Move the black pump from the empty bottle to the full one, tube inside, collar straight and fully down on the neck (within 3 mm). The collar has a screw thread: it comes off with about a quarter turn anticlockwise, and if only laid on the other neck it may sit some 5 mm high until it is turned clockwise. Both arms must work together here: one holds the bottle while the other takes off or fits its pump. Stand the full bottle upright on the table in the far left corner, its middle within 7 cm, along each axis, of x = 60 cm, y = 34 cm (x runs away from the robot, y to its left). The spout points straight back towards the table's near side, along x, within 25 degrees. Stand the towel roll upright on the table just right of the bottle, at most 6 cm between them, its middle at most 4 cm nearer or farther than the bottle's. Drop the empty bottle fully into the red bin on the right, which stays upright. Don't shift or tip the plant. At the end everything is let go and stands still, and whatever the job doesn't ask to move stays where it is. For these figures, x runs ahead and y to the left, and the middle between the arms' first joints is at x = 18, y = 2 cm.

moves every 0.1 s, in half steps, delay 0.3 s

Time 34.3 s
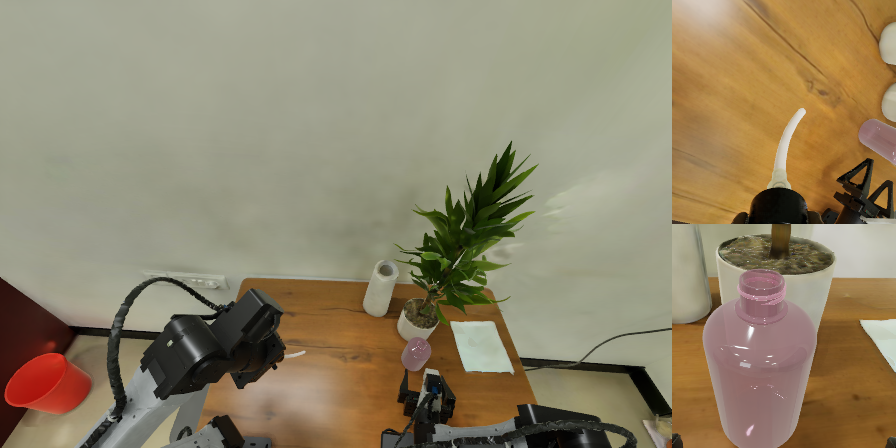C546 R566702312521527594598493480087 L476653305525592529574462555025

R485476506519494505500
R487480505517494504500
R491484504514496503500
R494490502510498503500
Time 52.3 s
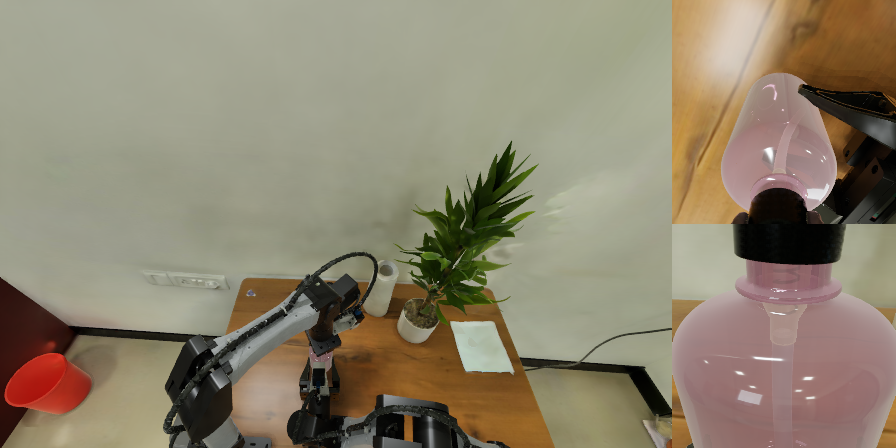C546 R497712325501508600600498499063 L497690325500600501534501406025

L497508497497674499490
L499506496497674499490
L499506496497674499490
L497506499498628501490
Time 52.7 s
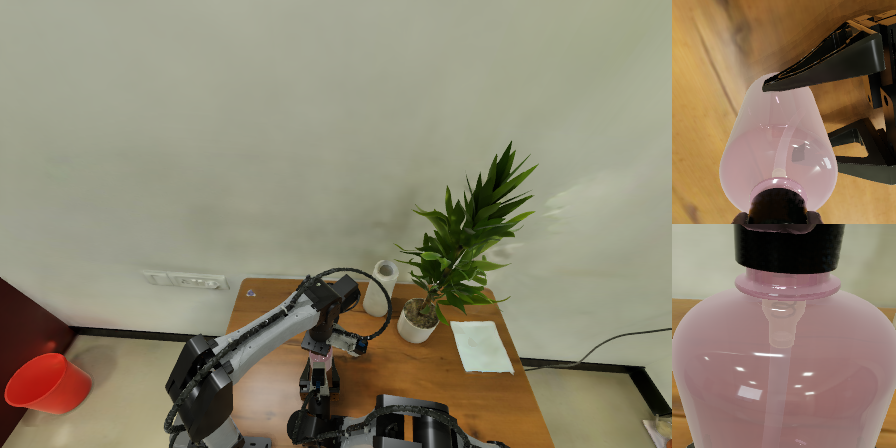C546 R497712325501508600600498499063 L497690325500600500458500409025

L497506499498584501490
L496506501498546501490
L496506501500530500490
L496506501500522500490
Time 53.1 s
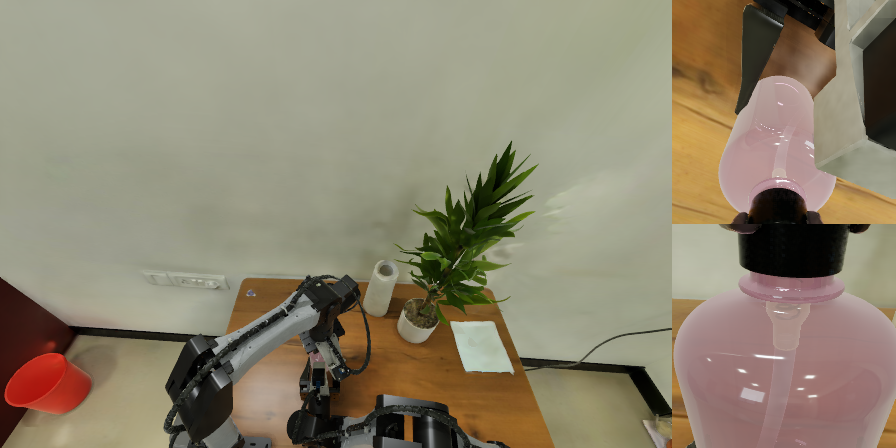C546 R498712325501508600600498499063 L498690325501600499408500460025

L496506501500520500490
L496506501498516501490
L496506501500514500490
L498506501500510500490
